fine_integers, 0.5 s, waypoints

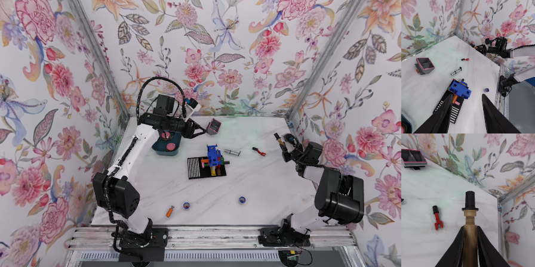R 414 -384 128, 90 18 -40, 33 -88 34, 22. L 358 67 323, 24 -84 -49, -82 -45 36, 51. Camera -124 71 882, 63 -1 -77, 0 -100 1
41354,-38408,12847,24422,7295,16570,2151,35778,6699,32347,20023,-9188,8413,5138

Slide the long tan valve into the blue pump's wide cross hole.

43004,-32341,18646,19828,11653,18642,0,34710,-3071,33810,18763,-9215,5754,5170
